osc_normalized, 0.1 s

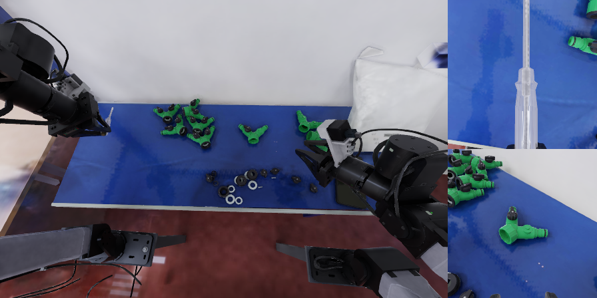R 264 -179 134, 65 62 -44, 69 -72 2, 32. L 272 334 171, 14 -13 -98, 42 -89 18, 14. Camera 58 -4 548, 42 6 -90, 7 -100 -4

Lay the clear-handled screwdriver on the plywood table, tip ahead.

[-0.003, -0.071, -0.017, -0.017, 0.048, -0.045, 0.31, 0.001, 0.086, -0.015, 0.078, -0.018, -0.027, 0.83]
